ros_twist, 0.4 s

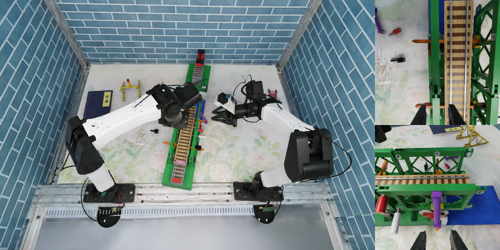R 287 -127 163, 16 84 -52, 98 -19 -2, 28. L 231 36 201, 32 -6 -95, -19 -98 -1, 26. Camera -171 13 890, 49 -3 -87, -1 -100 2

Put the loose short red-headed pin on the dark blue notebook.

right_twist: {linear: {x: 0.000, y: 0.000, z: 0.000}, angular: {x: 0.00, y: 0.00, z: 0.00}}
right_gripper: {position: 0.028}
left_twist: {linear: {x: 0.000, y: -0.003, z: 0.013}, angular: {x: 0.00, y: 0.00, z: 0.00}}
left_gripper: {position: 0.026}
